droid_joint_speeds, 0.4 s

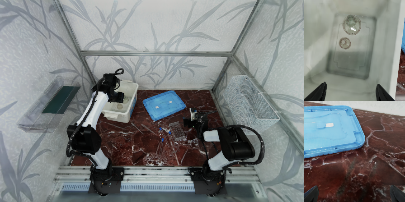R joints 5 90 23 39 -5 -7, 381 -260 64, 86 16 -48, 21 -98 5, 95. L joints -6 97 98 -61 -4 -2, 412 273 239, 49 3 -87, -5 -100 -6, 66. Camera -144 33 884, 64 0 -77, 0 -100 0

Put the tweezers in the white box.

[0.00, 0.00, 0.00, 0.00, 0.00, 0.00, 0.00, -0.17, -0.29, -0.24, -0.12, 0.02, 0.08, 0.31]
